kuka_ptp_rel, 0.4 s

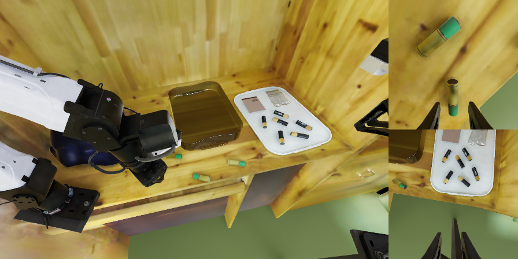R joints 40 52 55 -63 5 9, 177 -269 197, 43 25 -87, 50 -87 0, 26. L joints -70 88 45 -41 -5 -37, 99 164 28, 11 -6 -99, -55 -83 -1, 37. Camera -77 -5 439, 64 17 -75, 17 -98 -7

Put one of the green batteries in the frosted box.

R: GRIP(26.5)
L: PTP_REL {A1 0.11, A2 1.27, A3 -0.88, A4 2.10, A5 0.01, A6 0.11}
L: GRIP(35.6)
